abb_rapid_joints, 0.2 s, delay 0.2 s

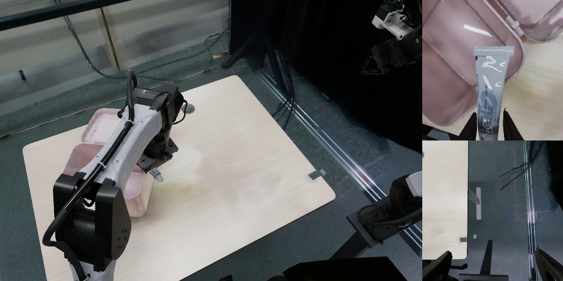R joints -12 77 99 -84 -6 -12, 275 -438 326, 49 1 -87, 3 -100 0, 92. L joints -40 123 117 -83 -14 -55, 347 166 148, 17 19 -97, 28 -95 -14, 27. Camera -109 206 810, 56 -26 -79, -42 -91 0
T_ROB_R: MoveAbsJ [-12.2,76.8,99.3,-84.2,-6.1,-11.6], vmax, fine, tool0;
T_ROB_R: g_MoveTo 91.8;
T_ROB_L: MoveAbsJ [-39.7,123.5,117.1,-83.5,-14.0,-54.8], vmax, fine, tool0;
T_ROB_L: g_MoveTo 26.6;

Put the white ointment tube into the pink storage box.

T_ROB_L: MoveAbsJ [-32.6,118.2,118.1,-85.6,-13.2,-63.0], vmax, fine, tool0;
T_ROB_L: g_MoveTo 23.2;
